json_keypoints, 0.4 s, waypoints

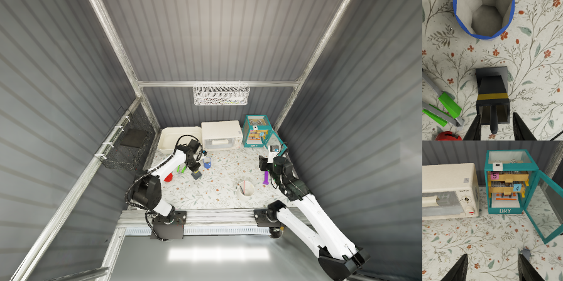R 261 -263 264, 91 -1 -42, -1 -100 0, 54. L 274 159 117, 11 -14 -98, -75 -66 1, 31. Camera -115 49 882, 63 0 -77, -1 -100 -1
{"right": {"points": [151.8, -261.5, 314.8, 261.1, -225.7, 264.3, 260.2, -300.0, 264.2]}, "left": {"points": [261.7, 175.5, 235.5, 255.5, 142.3, 117.6, 293.5, 175.9, 117.1]}}

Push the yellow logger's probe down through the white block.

{"right": {"points": [151.9, -261.5, 315.0, 261.3, -225.5, 264.6, 260.3, -300.1, 264.5]}, "left": {"points": [261.5, 176.8, 230.7, 256.6, 145.4, 112.3, 293.2, 179.0, 112.3]}}
